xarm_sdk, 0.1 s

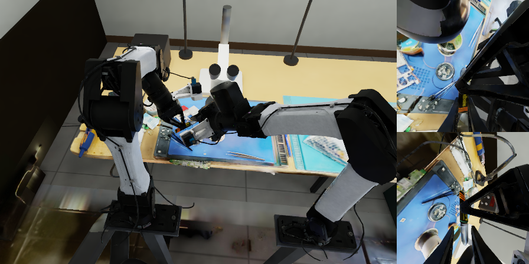R 270 116 116, 42 66 -62, 45 45 77, 31. L 260 159 111, -18 -51 -84, -88 -29 36, 17. Camera -236 63 722, 61 5 -79, 9 -100 0
right.set_servo_cartesian([269.7, 115.9, 116.2, 128.9, -6.2, 142.5])
right.set_gripper_position(279)
left.set_servo_cartesian([259.9, 158.9, 111.0, 156.6, -23.6, -61.8])
left.set_gripper_position(150)

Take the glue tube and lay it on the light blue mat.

right.set_servo_cartesian([269.9, 116.0, 116.5, 128.8, -6.2, 142.5])
right.set_gripper_position(235)
left.set_servo_cartesian([259.9, 159.0, 111.1, 156.6, -23.6, -61.8])
left.set_gripper_position(0)
